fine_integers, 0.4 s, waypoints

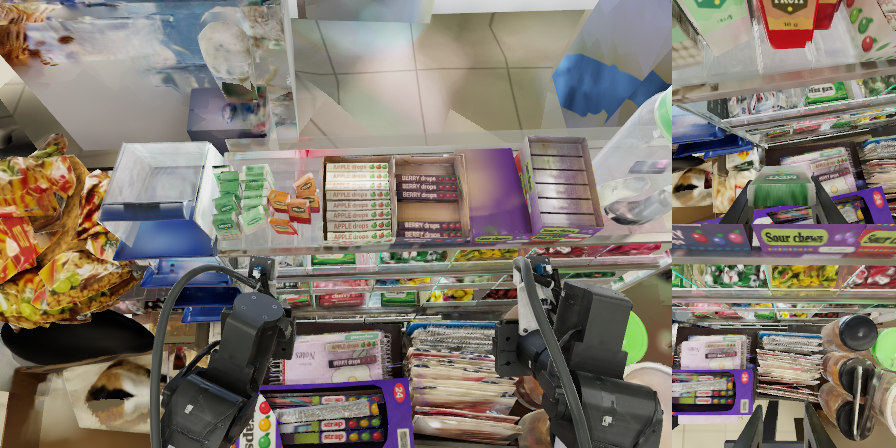R 277 -257 460, 50 0 -87, 0 -100 0, 27. L 334 88 414, 69 -11 -71, -15 -99 0, 37. Camera 140 -11 1132, 41 -1 -91, -3 -100 -1
27653,-25733,46010,30335,80,8095,2688,33414,8814,41394,28469,-2187,11620,3683

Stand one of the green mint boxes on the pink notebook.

27644,-25758,45990,30336,82,8095,2668,30736,6670,25129,28837,-1004,11836,3296
